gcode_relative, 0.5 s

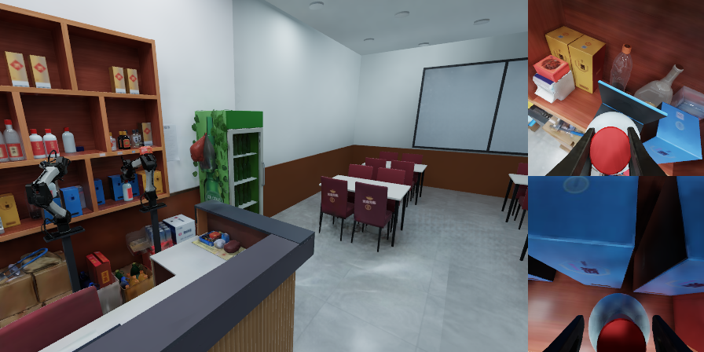R 402 -274 186, 71 6 -70, 9 -100 0, 63. L 225 305 351, 87 32 -38, 41 -90 17, 31. Camera -2008 660 786, 61 -76 -24, -78 -62 0

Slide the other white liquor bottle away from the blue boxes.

T1 G91 G1 X0.0 Y0.0 Z0.0 A0.0 B0.0 C0.0 S61.7
T2 G91 G1 X28.9 Y2.2 Z-35.1 A-3.1 B2.1 C10.0 S0.0
